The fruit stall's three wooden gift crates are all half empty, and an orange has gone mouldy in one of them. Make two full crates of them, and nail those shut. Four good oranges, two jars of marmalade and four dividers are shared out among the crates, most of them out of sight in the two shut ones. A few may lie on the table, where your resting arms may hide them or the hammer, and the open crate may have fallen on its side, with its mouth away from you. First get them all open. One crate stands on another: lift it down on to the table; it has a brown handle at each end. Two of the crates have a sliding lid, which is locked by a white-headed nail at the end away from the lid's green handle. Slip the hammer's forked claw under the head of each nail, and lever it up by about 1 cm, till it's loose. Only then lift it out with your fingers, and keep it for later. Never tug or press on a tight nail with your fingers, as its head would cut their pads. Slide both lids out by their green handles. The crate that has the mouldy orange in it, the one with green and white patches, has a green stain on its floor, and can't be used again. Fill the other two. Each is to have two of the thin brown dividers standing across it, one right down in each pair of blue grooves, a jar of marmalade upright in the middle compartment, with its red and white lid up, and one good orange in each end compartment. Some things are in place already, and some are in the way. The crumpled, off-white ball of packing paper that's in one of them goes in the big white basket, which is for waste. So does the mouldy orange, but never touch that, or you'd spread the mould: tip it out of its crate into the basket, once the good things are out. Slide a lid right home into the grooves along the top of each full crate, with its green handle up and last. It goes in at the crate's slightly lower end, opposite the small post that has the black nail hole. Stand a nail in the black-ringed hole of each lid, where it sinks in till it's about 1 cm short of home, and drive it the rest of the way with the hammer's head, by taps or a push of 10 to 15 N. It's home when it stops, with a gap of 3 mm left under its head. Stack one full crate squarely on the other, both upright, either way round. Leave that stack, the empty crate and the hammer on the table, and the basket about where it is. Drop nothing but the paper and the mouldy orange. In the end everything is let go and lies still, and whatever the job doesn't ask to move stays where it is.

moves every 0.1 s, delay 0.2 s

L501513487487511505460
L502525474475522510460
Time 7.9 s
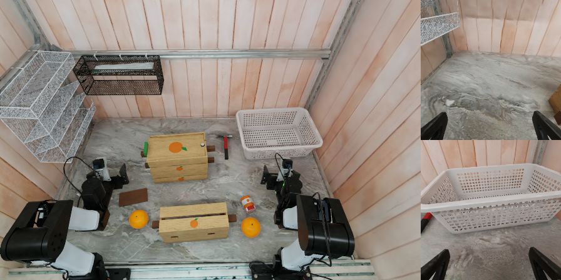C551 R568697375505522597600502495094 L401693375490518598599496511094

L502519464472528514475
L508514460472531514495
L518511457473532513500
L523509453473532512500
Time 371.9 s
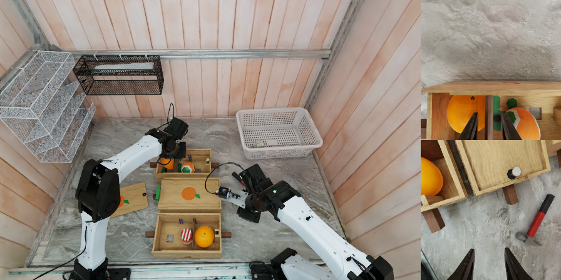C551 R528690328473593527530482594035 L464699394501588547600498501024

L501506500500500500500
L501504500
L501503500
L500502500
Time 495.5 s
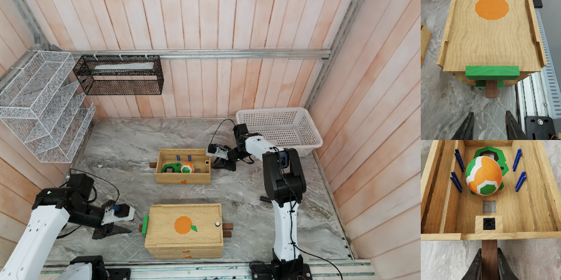C551 R505710383428570500500500600016 L439680308572569501503499400033

R501437493
R499427494501499503490
R496418495503499505490
R496413494504499506490
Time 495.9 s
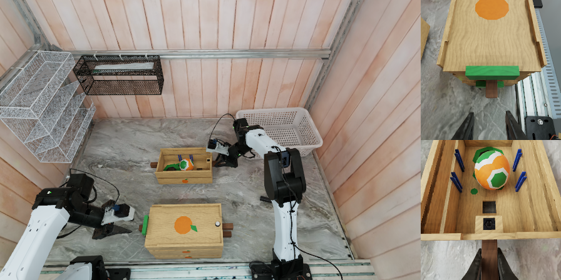C551 R507701382433574494501509600016 L439680308572569501503499400033

R495428494505499506490
R496429491504499506490
R495427495507499507490
R493417502510499508490
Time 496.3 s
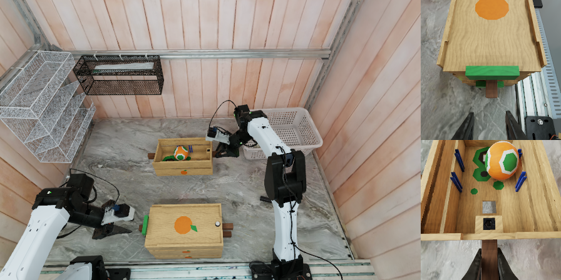C551 R507686382433574494502509600016 L439680308572569501503499400033

R492434503510499509490
R493460498505499508490
R494486493499498506490
R494489494499498506490
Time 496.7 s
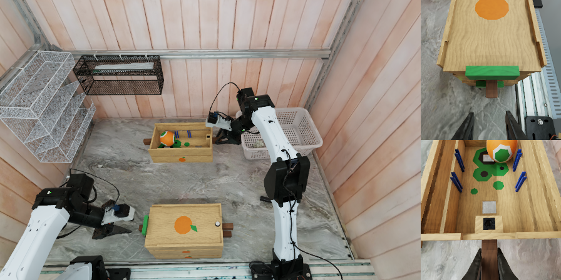C551 R507668385432573502502499600016 L439680308572569501503499400033

R493487498502499507490
R493483500504499507490
R493483501505499507490
R493482500504499507490
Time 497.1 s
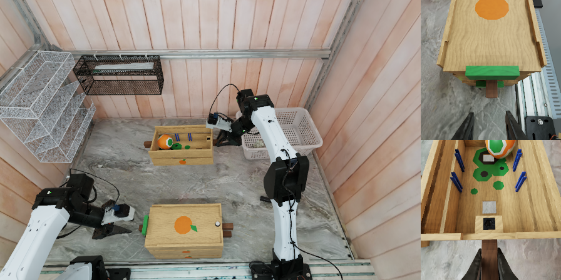C551 R507669383433574498502504600016 L439680308572569501503499400033

R494483499504499507490
R495485498503499505490
R497487498503499503490
R499490498
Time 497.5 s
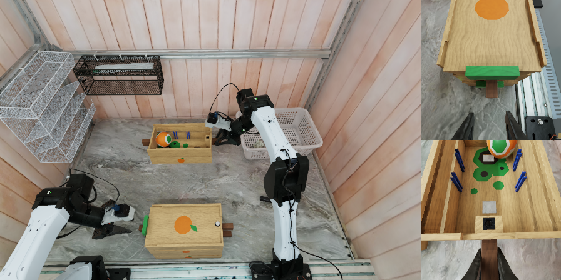C551 R505668384430571499501502600016 L439680308572569501503499400033

R500493499
R500496500
R500498500
hold
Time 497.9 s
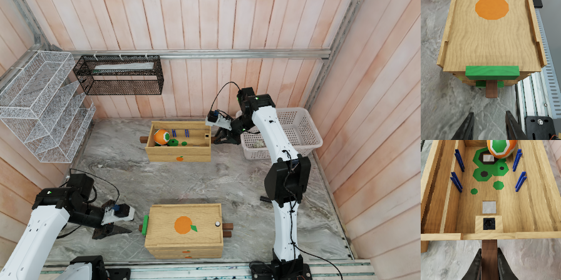C551 R505666383428570500500500600016 L439680308572569501503499400033

hold
hold
hold
hold
hold
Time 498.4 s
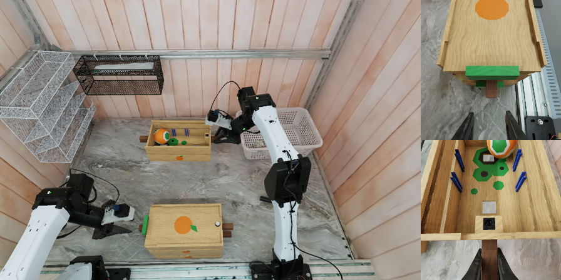C551 R505665384428570501500499600016 L439680308572569501503499400033

hold
R515497500499508499490
R530493500499515498490
R531493500499516497490
R539492504501519496490
R542496507500521495490
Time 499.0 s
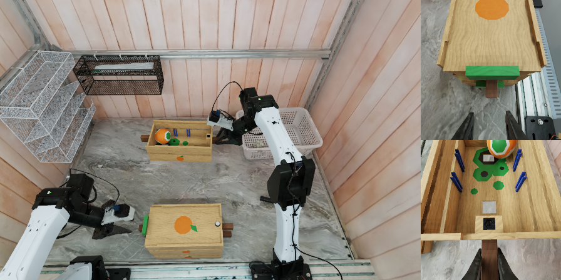C551 R509662380428569504508501600016 L439680308572569501503499400033

R541504506498520494490
R545504507498522494490
R547503507498522494490
R541504507498520494490
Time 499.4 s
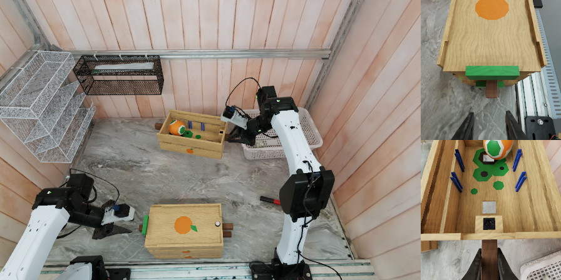C551 R520657379431570517525501597016 L439680308572569501503499400033

R543501507499521494490
R544501506498521494490
R541503506498519494490
R545502506498521493490
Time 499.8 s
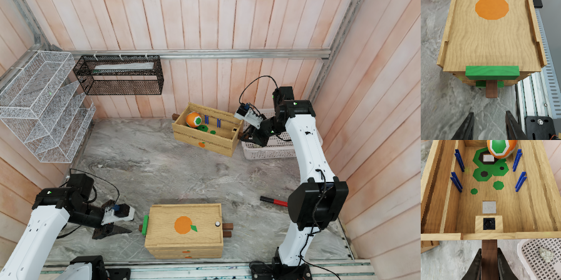C551 R531653377437572528543503590016 L439680308572569501503499400033

R547503504497522493490
R542505503497520494490
R546503504497521494490
R548502504496522494490
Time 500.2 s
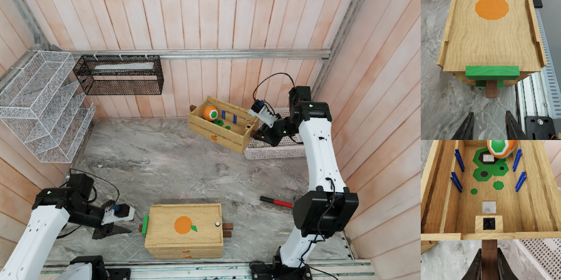C551 R543649377444573539559502581016 L439680308572569501503499400033

R544504505496520494490
R547500505497521493490
R550495505499522493490
R545492505500519493490
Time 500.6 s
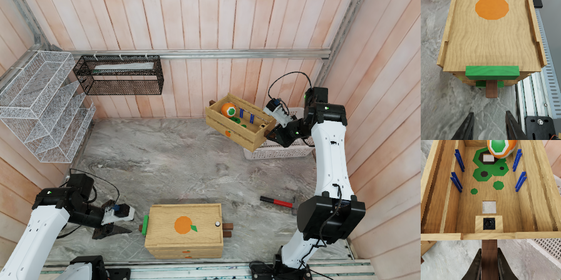C551 R553649375452576544572505569016 L439680308572569501503499400033

R549490505500521493490
R550491504500521493490
R546494505499519493490
R550496505498521493490
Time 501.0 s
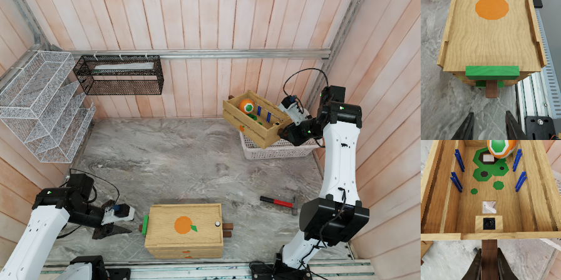C551 R564644374461577551583505556016 L439680308572569501503499400033

R549497505497521493490
R549499507497520493490
R541506510496516494490
R538510512496514494490
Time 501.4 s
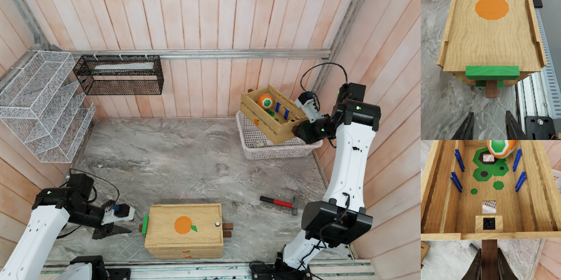C551 R574638371472577557591503541016 L439680308572569501503499400033

R536513513495513495490
R537512513496513495490
R537510514497512494490
R535509514497511494490
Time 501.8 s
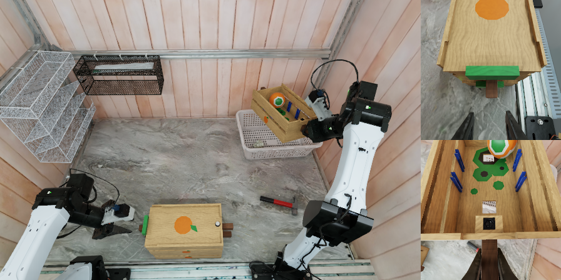C551 R579637370477579557594504533016 L439680308572569501503499400033

R533510514497510494490
R532511514497510494490
R532512513497510494490
R533511514497510493490
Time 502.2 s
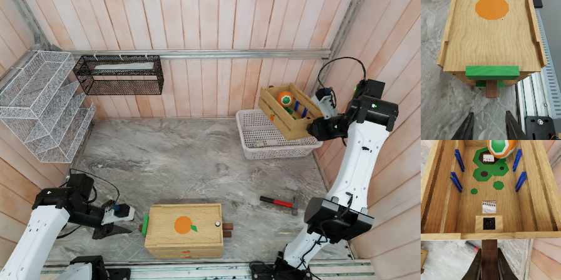C551 R582636370480579558596504528016 L439680308572569501503499400033

R531511515498509493490
R528512515498507493490
R526513515498506494490
R525513515498506494490
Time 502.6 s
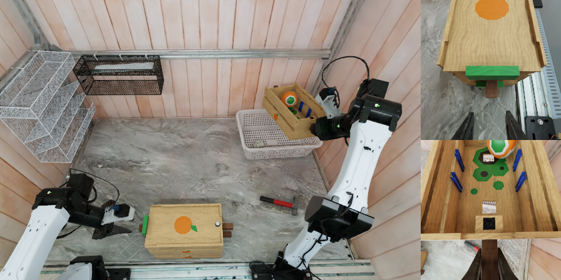C551 R584635370482580558597504524016 L439680308572569501503499400033

R525513515498506493490
R525512516499506493490
R524511515499505494490
R519506512501504494490
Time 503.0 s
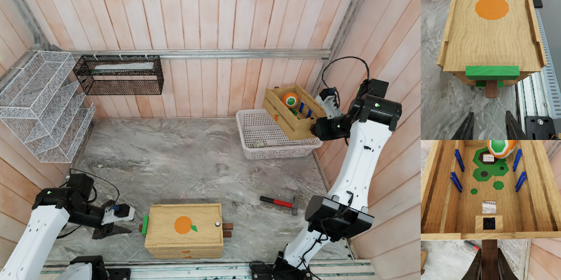C551 R585637371483581556597504523016 L439680308572569501503499400033

R512501508502503495490
R505497504503501497490
R500497502
R497498499
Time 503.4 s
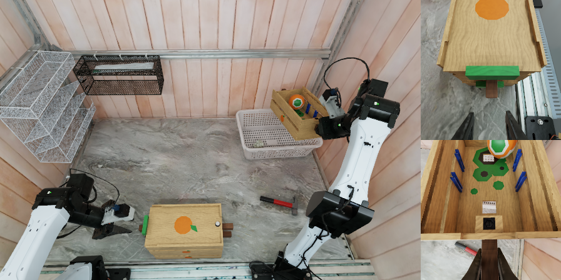C551 R591639374490582557598499519016 L439680308572569501503499400033

R497499497
R497499497
R497498497
R497495497
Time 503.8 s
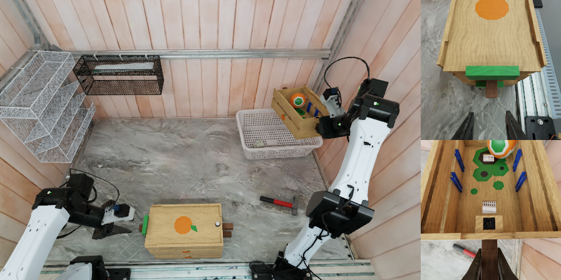C551 R591640375490582557598499519016 L439680308572569501503499400033

R497495497
R497495498
R497496498
R498498499
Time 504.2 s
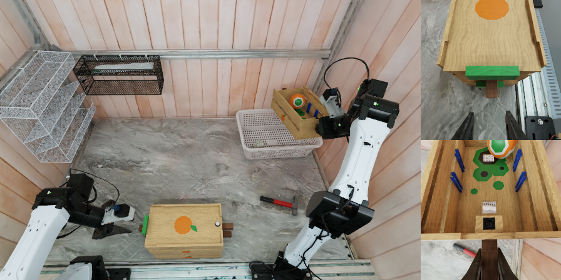C551 R591639374490581557598499519016 L439680308572569501503499400033

R498499499
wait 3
R503500502502499492490
R506500505504498484490
R510502505506498476490
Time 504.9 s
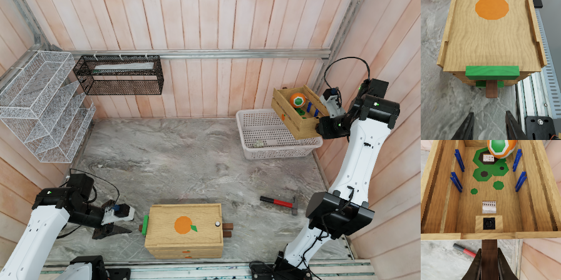C551 R591639374490581558598499519016 L439680308572569501503499400033

R512502508507498470490
R515503510508498467490
R519501512509499466490
R521499514510499465490
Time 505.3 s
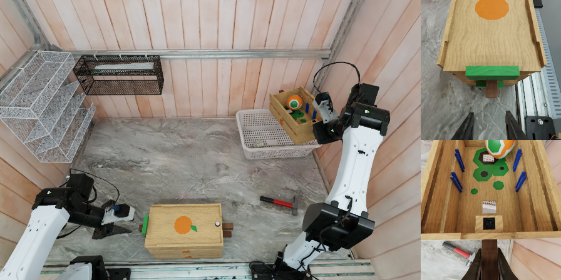C551 R588641372502580560595479525016 L439680308572569501503499400033

R522496515510500465490
R521494515511501464490
R521491515512501464490
R521489514513502464490
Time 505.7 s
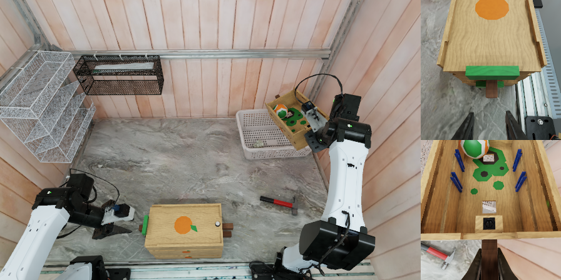C551 R589646372518574564583453531016 L439680308572569501503499400033

R521486513514502464490
R521483514515503465490
R520480513516503465490
R519478513516503466490
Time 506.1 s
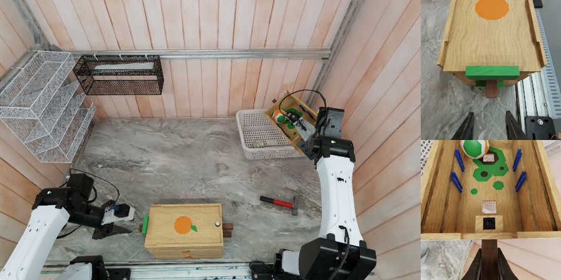C551 R589650372532564570563431534016 L439680308572569501503499400033

R519477512517504466490
R518476511518504467490
R517475510518504467490
R516472508519504468490
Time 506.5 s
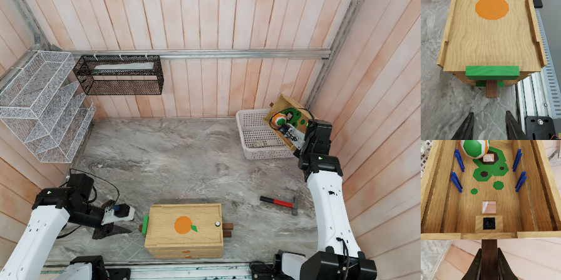C551 R589653373542549577539414534016 L439680308572569501503499400033

R514469507520505468490
R513465505521505468490
R513462503522505469490
R513459501522504470490
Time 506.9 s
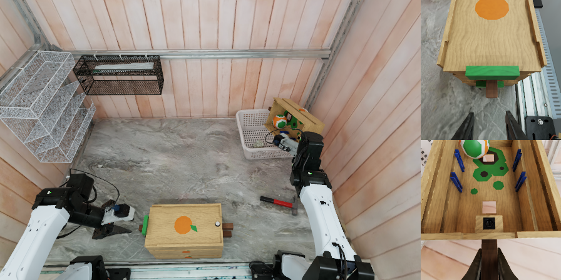C551 R590656375546532583510406531016 L439680308572569501503499400033

R512457499523504470490
R511457497524504470490
R508459496524503471490
R509464496521504477490
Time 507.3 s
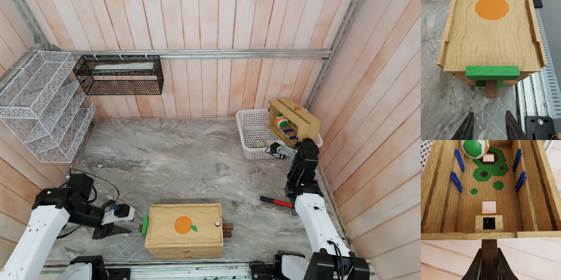C551 R590655376547513587481405524016 L439680308572569501503499400033

R511470497518505484490
R512477497515505489490
R511484496513506492490
R511490496511506493490
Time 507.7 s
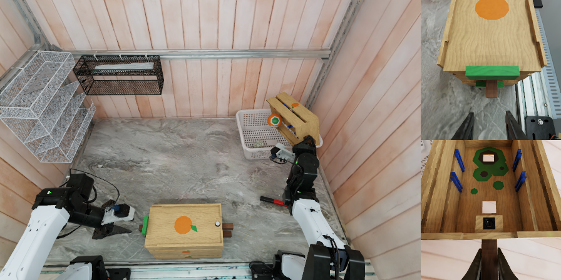C551 R590651376544496590462409515016 L439680308572569501503499400033

R511495496509506495490
R511494495508506497490
R511491495509506499490
R511488495509506500490
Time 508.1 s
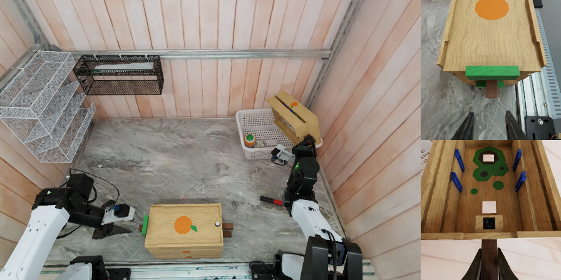C551 R590652376543492590456411513016 L439680308572569501503499400033

R511489495509506501490
R511490495508507501490
R511491495508507501490
R510491495508506501490
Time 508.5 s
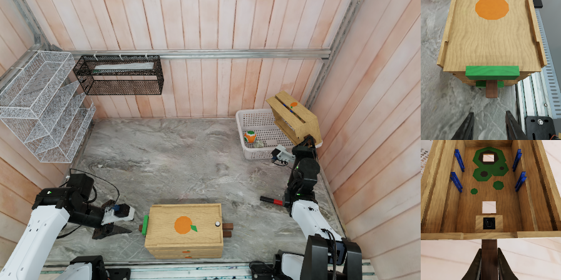C551 R590652376542490590455412512016 L439680308572569501503499400033

R509491495507506501490
R507490495506504501490
R504490496506503501490
R501493498504501501490
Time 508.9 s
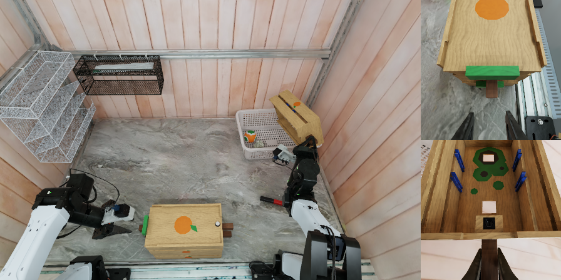C551 R592651376546488588455411511016 L439680308572569501503499400033

R500497500
R499501501
R498503502
R498503502
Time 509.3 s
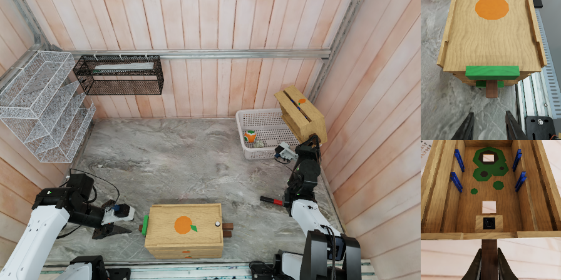C551 R593649375548484586456410508016 L439680308572569501503499400033

R498503502
R498503502
R499503502
R499503501
R499502501
R499502501
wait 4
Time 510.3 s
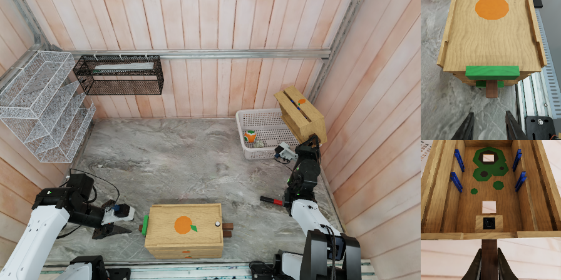C551 R593649375548485586456410508016 L439680308572569501503499400033

hold
hold
hold
hold
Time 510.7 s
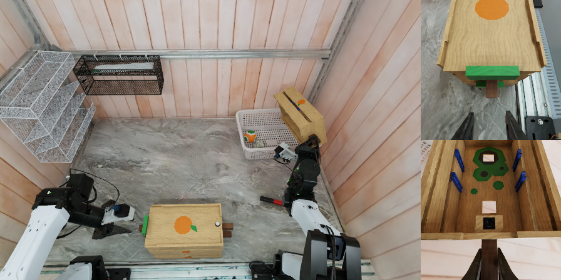C551 R593650375548485587457410509016 L439680308572569501503499400033

R501502500498501508490
R502505499495503516490
R503504499493505522490
R502497496495506526490
R502494495497507528490
R502497493496508529490
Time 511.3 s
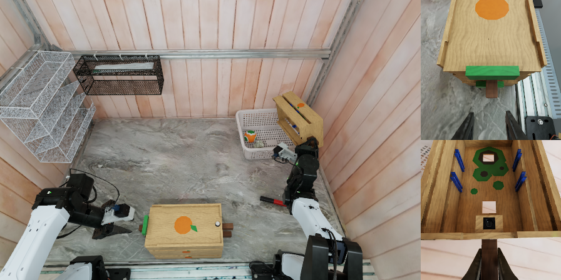C551 R593653376551500586472405517016 L439680308572569501503499400033

R501501493495508530490
R501504492494508530490
R500504491494507530490
R499503491494507530490
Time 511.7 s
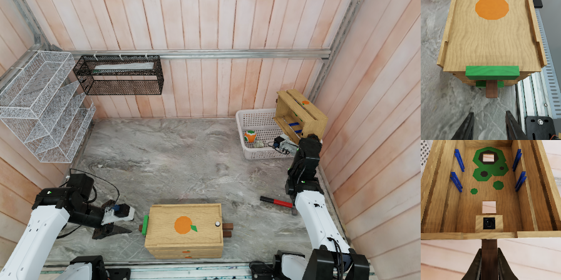C551 R593651376553518583500402521016 L439680308572569501503499400033

R498505493493506530490
R495508495492505530490
R493508496490501530490
R492506494490498529490
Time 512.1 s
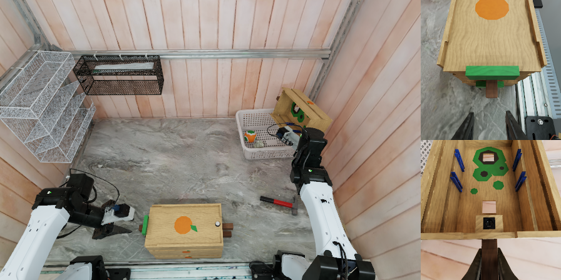C551 R591649375549535580528407523016 L439680308572569501503499400033

R486496492491494527490
R479488492493490525490
R465486493493487524490
R454488494493485524490
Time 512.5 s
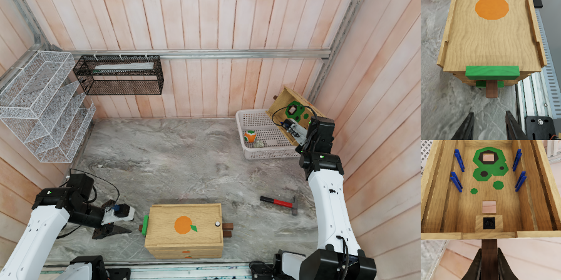C551 R590646375537551578550419530016 L439680308572569501503499400033

R462498494493488518490
R459506493492488516490
R455509493492488516490
R455507495492488515490
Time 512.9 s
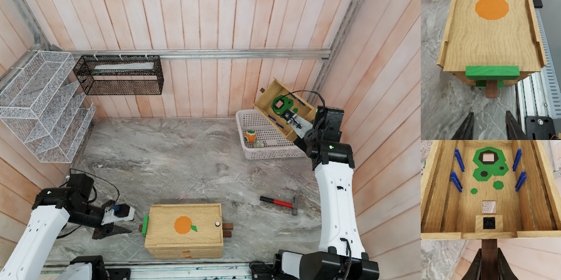C551 R580641374519557580560429537016 L439680308572569501503499400033

R452504496494488515490
R451504496495488514490
R449506496494488514490
R461506496495490511490
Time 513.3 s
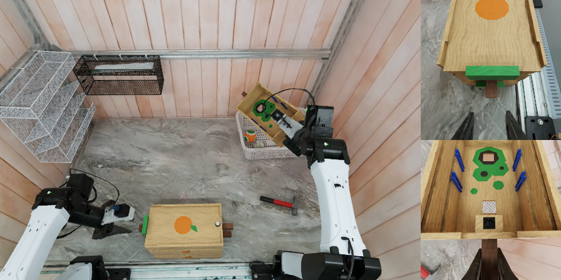C551 R567642374503563578564439547016 L439680308572569501503499400033

R463508496495491511490
R461511496494491511490
R455514496494489512490
R461515496494490510490
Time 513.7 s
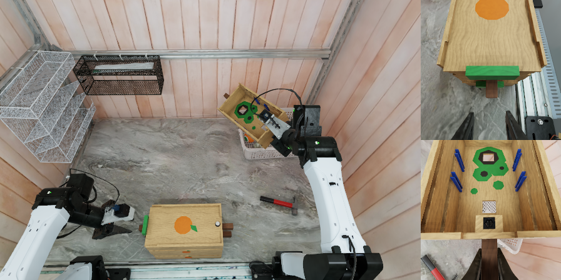C551 R556644374491564576565446554016 L439680308572569501503499400033

R462520496493490510490
R461524498493490510490
R456527499493488510490
R462522498494489509490
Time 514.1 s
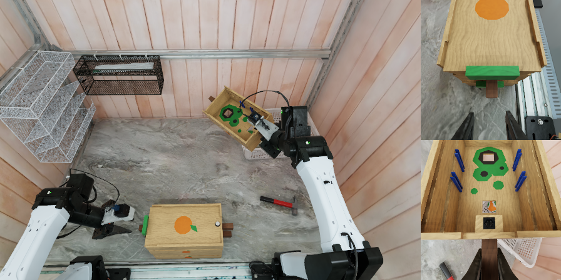C551 R545648373479567572565455561016 L439680308572569501503499400033

R464523498495489509490
R464524498495489509490
R460529498495488510490
R466524497495489508490
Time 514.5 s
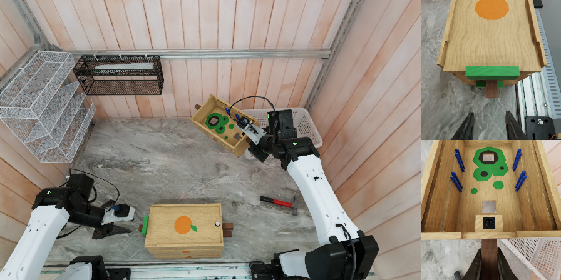C551 R535655373469568566563463569016 L439680308572569501503499400033

R468527496494489508490
R469529497494489508490
R466535496494488509490
R471530495494489508490
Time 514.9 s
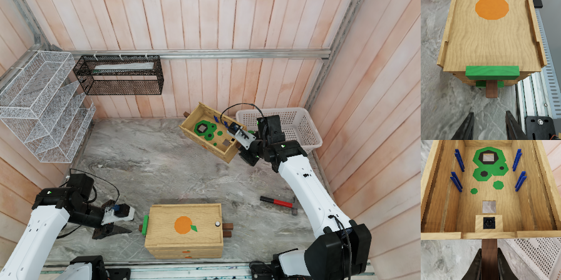C551 R526663373460570560560470574016 L439680308572569501503499400033

R473532494493489508490
R475532494494488508490
R473538494494487509490
R476533492494488508490
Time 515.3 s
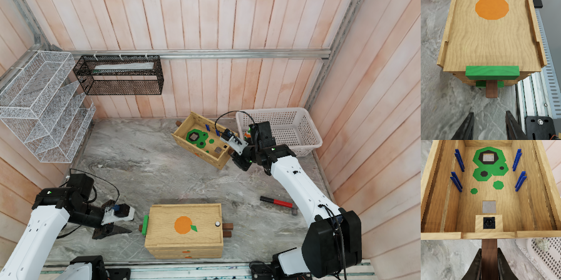C551 R521674373453571553557478579016 L439680308572569501503499400033

R478535491493488508490
R479535491494488508490
R479538492494487509490
R482543490492487508490
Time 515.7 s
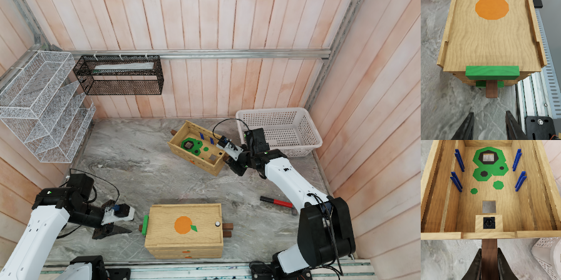C551 R516685373447571546553485584016 L439680308572569501503499400033

R485542489492487508490
R487529489495488507490
R488523489496489507490
R490519490497490506490
